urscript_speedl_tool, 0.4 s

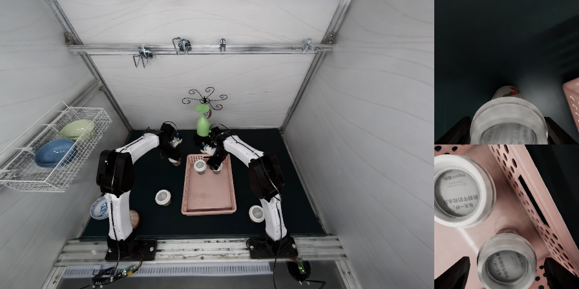R -7 704 461, -21 97 11, 51 1 86, 86. L -258 727 519, 9 97 21, 92 0 -40, 77. Camera 794, 0 76 65, 100 0 0

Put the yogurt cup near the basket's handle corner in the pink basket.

speedl(in_tool([-0.046, 0.197, -0.078, -0.24, 0.18, 0.83]), a=5) # right
rq_move(23) # right
speedl(in_tool([0.005, 0.002, -0.020, 0.00, 0.00, 0.01]), a=5) # left
rq_move(78) # left
